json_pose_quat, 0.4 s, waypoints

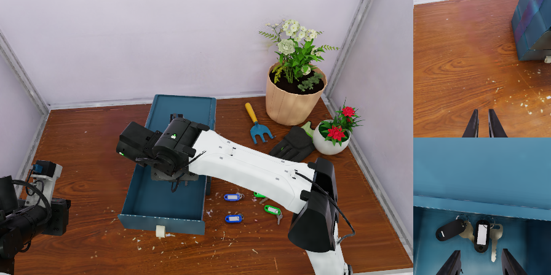R 281 39 210, 55 -3 -83, -8 -100 -2, 41. L 210 304 191, 70 -14 -70, -19 -98 0, 13. Camera -115 4 776, 65 -6 -76, -9 -100 0
{"right": {"position": [0.281, 0.039, 0.210], "rotation": [0.004, 0.957, -0.040, 0.289], "gripper": 0.041}, "left": {"position": [0.210, 0.304, 0.191], "rotation": [0.038, 0.919, -0.089, 0.383], "gripper": 0.013}}

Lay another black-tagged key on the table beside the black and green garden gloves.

{"right": {"position": [0.278, 0.042, 0.193], "rotation": [0.019, 0.954, -0.045, 0.295]}, "left": {"rotation": [0.037, 0.919, -0.089, 0.383], "gripper": 0.012}}
